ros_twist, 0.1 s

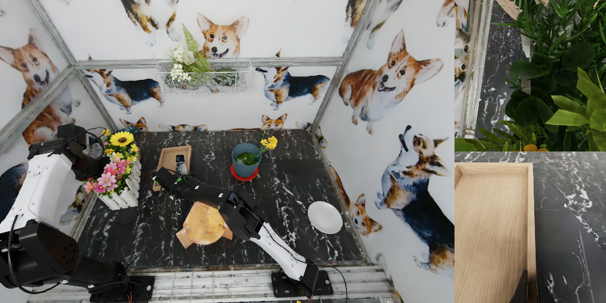R 416 130 46, 75 0 -66, 5 -100 5, 9. L 335 393 204, 33 7 -94, 20 -98 0, 6. Camera -60 -50 794, 64 -1 -77, -2 -100 0

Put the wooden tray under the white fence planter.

right_twist: {linear: {x: -0.003, y: 0.020, z: -0.026}, angular: {x: 0.00, y: 0.00, z: 0.00}}
right_gripper: {position: 0.000}
left_twist: {linear: {x: 0.000, y: 0.000, z: 0.000}, angular: {x: 0.00, y: 0.00, z: 0.00}}
left_gripper: {position: 0.000}
